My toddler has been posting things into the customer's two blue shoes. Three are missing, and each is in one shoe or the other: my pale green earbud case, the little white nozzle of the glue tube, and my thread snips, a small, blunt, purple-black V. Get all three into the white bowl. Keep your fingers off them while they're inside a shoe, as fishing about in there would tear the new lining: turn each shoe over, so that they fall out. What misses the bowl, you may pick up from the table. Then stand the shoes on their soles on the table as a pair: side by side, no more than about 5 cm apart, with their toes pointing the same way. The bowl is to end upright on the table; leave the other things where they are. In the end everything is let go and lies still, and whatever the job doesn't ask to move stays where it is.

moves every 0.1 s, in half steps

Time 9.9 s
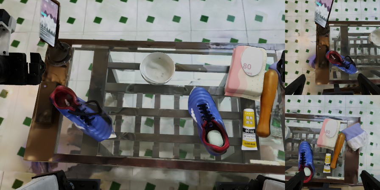C569 R582645321497589546600503502095 L422636320506586551600497492094

L504514500498516502500
L506528498496532506500
L512540497494546508500
L514540499498554508500
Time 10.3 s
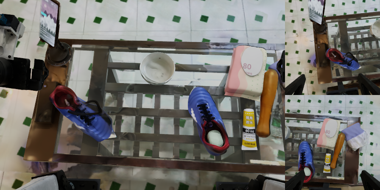C569 R582645321497589546600503502095 L422641320510588546598499480094

L516538501500558508500
L516536503500560508500
L518534503500562508500
L518536503500562508500
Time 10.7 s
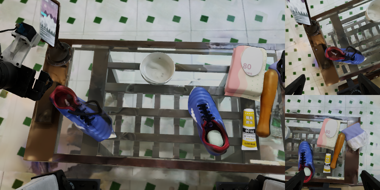C569 R582645321497589546600503502095 L423647319518590540589503454094

L516544501498562506500
L516544501498560506500
L516544501498560506500
L518542501498560506500
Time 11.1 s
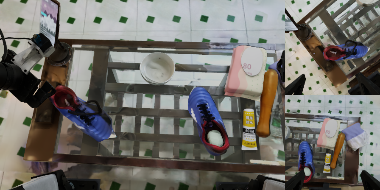C569 R582645321497589546600503502095 L424654319523592532573505432094

L518544499496562506500
L520544499496562504500
L520544497496562504500
L522544495496562504500
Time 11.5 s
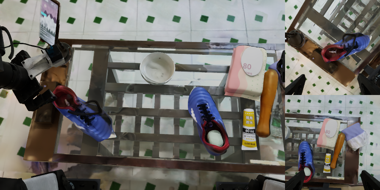C569 R582645321497589546600503502095 L424661320526594522551506414094

L524544495494562504500
L522546493494560504500
L520548493494560504500
L515548489492560506500
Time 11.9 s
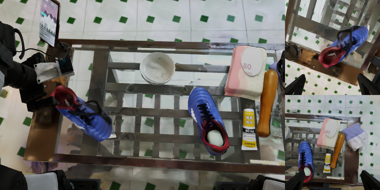C569 R582645321497589546600503502095 L427668320528595513525505403094

L513546489492560506500
L513548489492560508500
L511550487490558509500
L511550487490558509500
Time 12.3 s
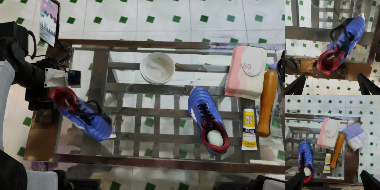C569 R582645321497589546600503502095 L429675321526597503497504400094

L509550485490558509500
L507548486490554509500
L505536486492542506500
L503532486492530504500
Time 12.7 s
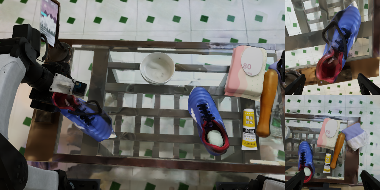C569 R582645321497589546600503502095 L430681321521598495474501404094

L503528486492522502500
L505528486492518500500
L505528486490518501500
L505526486490516501500
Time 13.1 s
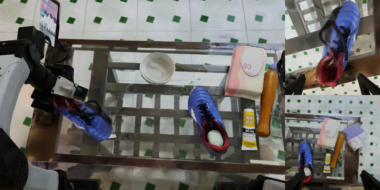C569 R582645321497589546600503502095 L430684321519598494466501406094

L505526486490514501500
L505524484490514501500
L505518482490510499500
L505514484492508498500
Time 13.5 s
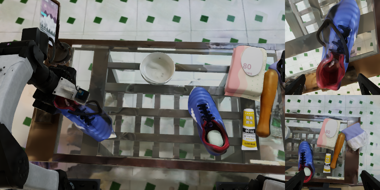C569 R582645321497589546600503502095 L430686322518598492461500408094

L503510482492506498500
L503508482490504499500
L505506482490504499500
L505506482490502499500
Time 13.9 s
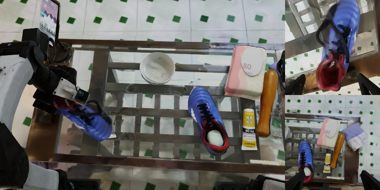C569 R582645321497589546600503502095 L430687322517598492460500408094

L505504482490502499500
L503504484492502498500
L501502486494502498500
L501502490
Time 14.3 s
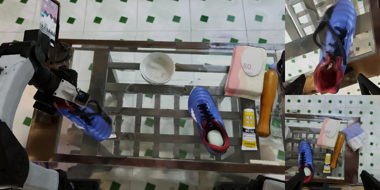C569 R582645321497589546600503502095 L430687320518598489459497409094

L502500496
hold
hold
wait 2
L504530502
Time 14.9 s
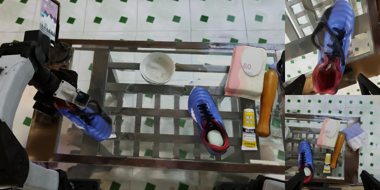C569 R582645321497589546600503502095 L430688319518598488459496409094

L506560502502502500500
L506554504
L505556518508502500500
L502556528514502499500
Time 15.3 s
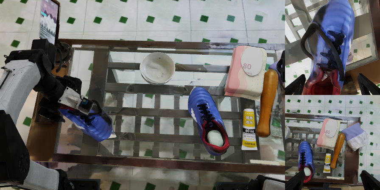C569 R582645321497589546600503502095 L431697317518597485458493409094

L501564526512500499500
L501564524512500499500
L499540526512500499500
L499518526512500499500
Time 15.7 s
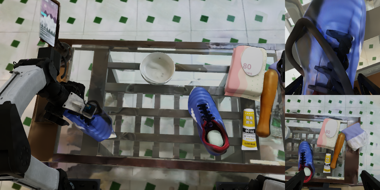C569 R582645321497589546600503502095 L431706317518597485458494410094

L499504526512500499500
L501500520508500500500
L501500516508500500460
L501500514506500500460
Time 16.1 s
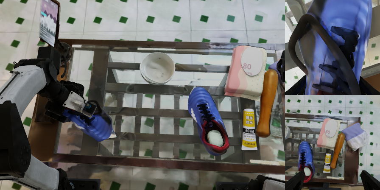C569 R582645321497589546600503502095 L431706318518598487457496410081

L501500512506500500460
L501500512506500500460
L501500512506500500460
L501500510504500500460
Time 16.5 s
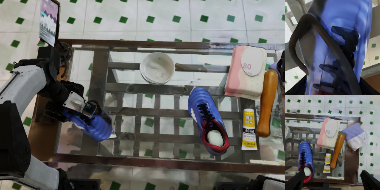C569 R582645321497589546600503502095 L431706318518598487457496410079

R480500503504498504480 L502470508504498498490
R460500506510496507480 L504440504502496498490
R450498509513494509489 L506418506502496496490
R434492510519492515500 L518400501499490488490
